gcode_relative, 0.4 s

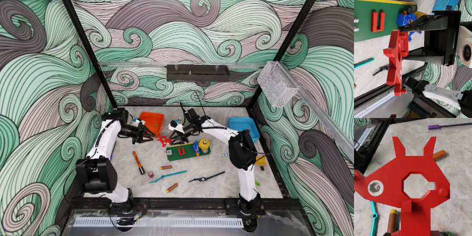R 310 84 158, -30 84 -45, 95 20 -26, 43. L 276 183 245, 7 -83 -55, 32 -50 80, 28. Camera -135 54 887, 65 0 -76, 1 -100 1

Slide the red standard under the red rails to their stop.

T1 G91 G1 X-0.1 Y-0.2 Z-1.2 A-0.1 B-0.1 C-0.2 S0.0
T2 G91 G1 X0.0 Y0.0 Z0.0 A0.0 B0.0 C0.0 S27.6
